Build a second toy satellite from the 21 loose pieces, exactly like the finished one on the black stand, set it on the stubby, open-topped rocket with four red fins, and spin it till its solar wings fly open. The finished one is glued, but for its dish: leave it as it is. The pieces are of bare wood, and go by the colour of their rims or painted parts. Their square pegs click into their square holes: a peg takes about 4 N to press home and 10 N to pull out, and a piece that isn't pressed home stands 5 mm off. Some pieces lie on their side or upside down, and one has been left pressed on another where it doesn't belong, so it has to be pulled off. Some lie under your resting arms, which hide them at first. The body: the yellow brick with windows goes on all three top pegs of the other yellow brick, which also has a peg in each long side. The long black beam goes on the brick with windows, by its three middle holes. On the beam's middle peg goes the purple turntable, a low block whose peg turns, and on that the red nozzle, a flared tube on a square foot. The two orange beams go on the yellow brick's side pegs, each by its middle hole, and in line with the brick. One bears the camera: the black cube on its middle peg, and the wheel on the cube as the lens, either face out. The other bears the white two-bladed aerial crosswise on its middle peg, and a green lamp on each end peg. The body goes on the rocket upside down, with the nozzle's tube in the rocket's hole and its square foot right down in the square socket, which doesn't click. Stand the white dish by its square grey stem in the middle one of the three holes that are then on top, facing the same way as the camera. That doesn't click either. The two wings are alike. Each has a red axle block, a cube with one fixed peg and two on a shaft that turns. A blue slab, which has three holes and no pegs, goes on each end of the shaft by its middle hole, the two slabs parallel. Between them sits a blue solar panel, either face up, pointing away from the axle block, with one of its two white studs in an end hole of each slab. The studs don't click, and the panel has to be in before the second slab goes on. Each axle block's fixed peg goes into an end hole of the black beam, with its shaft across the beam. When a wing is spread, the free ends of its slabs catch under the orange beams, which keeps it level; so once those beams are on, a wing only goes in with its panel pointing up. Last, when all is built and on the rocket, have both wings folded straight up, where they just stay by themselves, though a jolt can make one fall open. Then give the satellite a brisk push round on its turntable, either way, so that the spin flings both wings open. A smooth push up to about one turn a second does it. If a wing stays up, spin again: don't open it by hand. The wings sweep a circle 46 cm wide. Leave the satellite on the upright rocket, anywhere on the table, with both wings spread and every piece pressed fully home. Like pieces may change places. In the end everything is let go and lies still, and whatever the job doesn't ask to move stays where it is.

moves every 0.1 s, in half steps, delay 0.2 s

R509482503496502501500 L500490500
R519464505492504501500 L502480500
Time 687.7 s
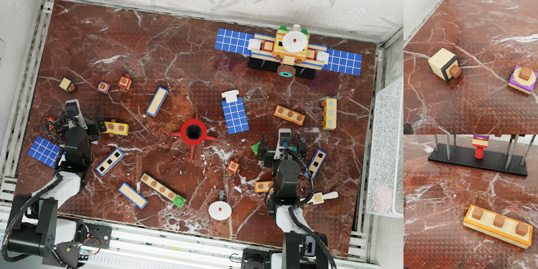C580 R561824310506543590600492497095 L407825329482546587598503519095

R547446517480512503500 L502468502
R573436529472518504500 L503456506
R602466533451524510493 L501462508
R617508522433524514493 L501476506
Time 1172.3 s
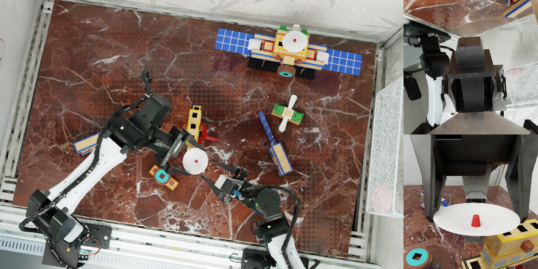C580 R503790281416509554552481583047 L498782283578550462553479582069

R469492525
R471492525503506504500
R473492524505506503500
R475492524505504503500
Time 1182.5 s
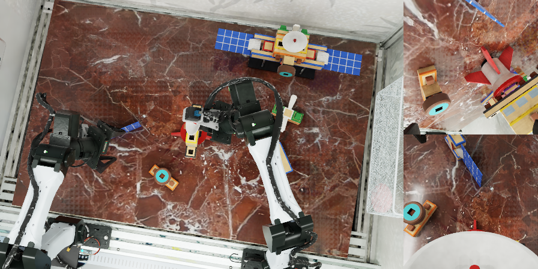C580 R496784309429570508511500599011 L442804298561577519534452581084

R493532507495504495490
R492518503499502496490
R494512501502502498490
R493508497
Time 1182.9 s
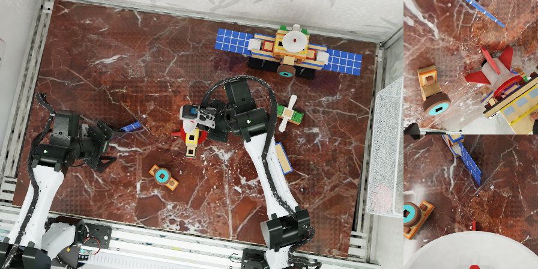C580 R495788310430571507512502599011 L442804298561577519534452581084

R495502497
R495500497
R495500495
R497500494
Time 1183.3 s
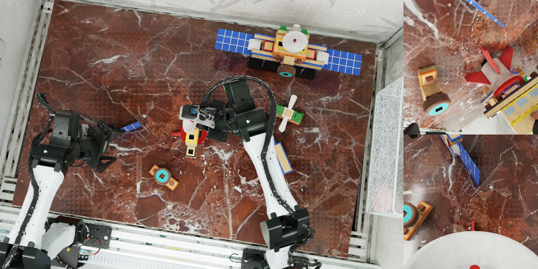C580 R495789311430571508512501599011 L442804298561577519534452581084

R497500494
R497500494
R499500494
R501498496
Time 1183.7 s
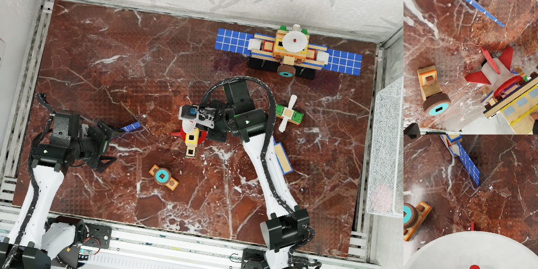C580 R495789310430571508512501599011 L442804298561577519534452581084

R502494500
R502492500
R502492500
R502492500
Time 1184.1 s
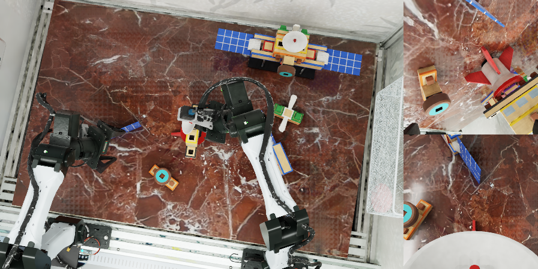C580 R495790310431572508513501599011 L442804298561577519534452581084

R500494500
R500496500
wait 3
R498500500
R498502500
hold
R498504502
R498506502
R498508502
R498508502
R498508502
R498508502
R498508502
R498508502
R498506502
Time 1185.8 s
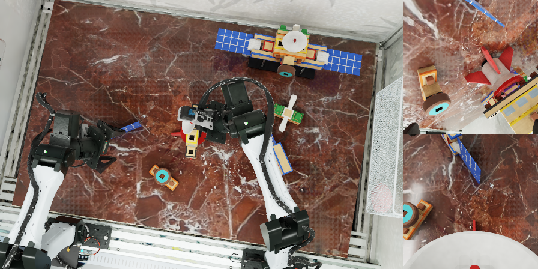C580 R495790310431572508513501599011 L442804298561577519534452581084

R498504500
R498504500
hold
hold
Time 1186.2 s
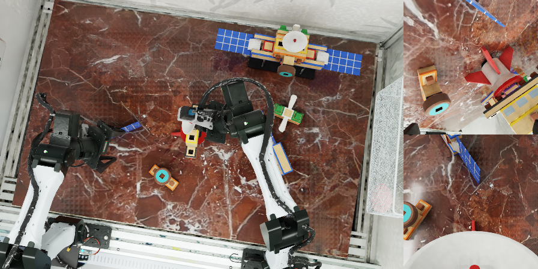C580 R494790310431572508513501599011 L442804298561577519534452581084

hold
R498504500
R498506500
R500510500
R500510500
R500506500
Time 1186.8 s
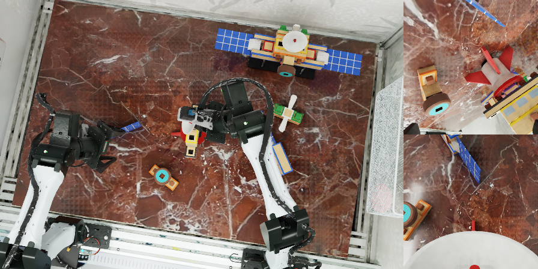C580 R494791310431572508513501599011 L442804298561577519534452581084

hold
hold
hold
hold
